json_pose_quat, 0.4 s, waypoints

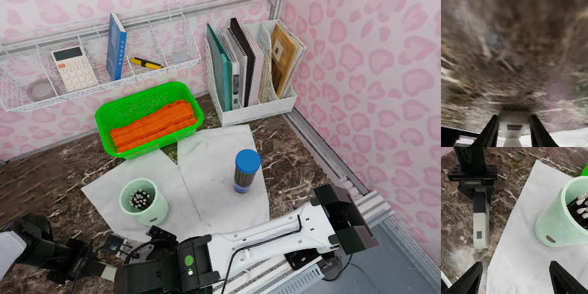R 180 144 163, 55 44 -71, 68 -73 6, 76. L 241 322 16, -27 -27 -92, 76 -65 -3, 36. Camera 39 0 744, 47 -23 -85, -44 -90 0
{"right": {"position": [0.180, 0.144, 0.163], "rotation": [0.112, -0.857, -0.347, -0.364], "gripper": 0.076}, "left": {"position": [0.241, 0.322, 0.016], "rotation": [0.066, 0.890, 0.413, -0.183], "gripper": 0.036}}

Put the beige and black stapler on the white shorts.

{"right": {"position": [0.174, 0.202, 0.136], "rotation": [0.136, -0.851, -0.386, -0.330], "gripper": 0.070}, "left": {"position": [0.240, 0.317, 0.015], "rotation": [0.082, 0.887, 0.417, -0.180], "gripper": 0.000}}
